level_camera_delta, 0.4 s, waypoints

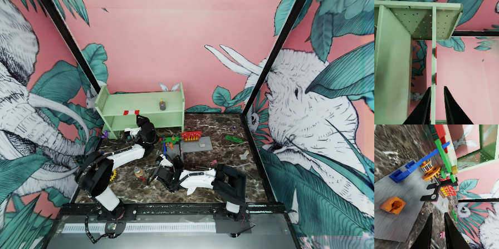R -42 772 369, 8 39 92, 46 -83 31, 19. L -268 612 545, -59 -2 81, -1 -100 -3, 21. Camera 891, 2 77 63, 100 -2 0

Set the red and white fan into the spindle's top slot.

R500500500500500500501 L487500519499501501501
